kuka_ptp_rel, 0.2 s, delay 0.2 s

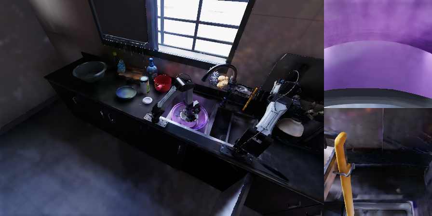R joints -17 51 65 -48 -16 -10, 275 -347 513, 85 2 -53, 2 -100 0, 92. L joints -38 134 53 6 0 -2, 283 87 39, 20 -15 -97, -59 -80 0, 80. Camera -573 -56 1068, 61 33 -73, 47 -88 -1

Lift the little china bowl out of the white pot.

L: PTP_REL {A1 -0.07, A2 0.03, A3 -0.04, A4 0.08, A5 -0.01, A6 -0.10}
L: GRIP(79.5)
